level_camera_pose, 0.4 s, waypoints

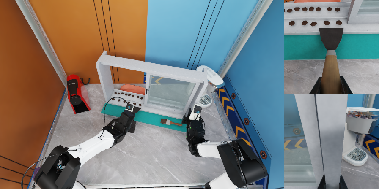R 316 740 475, 23 10 97, 97 0 -23, 17. L -50 782 421, 17 70 70, 97 1 -25, 27. Camera 901, 3 78 62, 100 -3 0
R579685369523510597597500477017 L488696355517570570597501475027

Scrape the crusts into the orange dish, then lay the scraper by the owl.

R579684369523508597597501477000 L488700357517567572597501476000
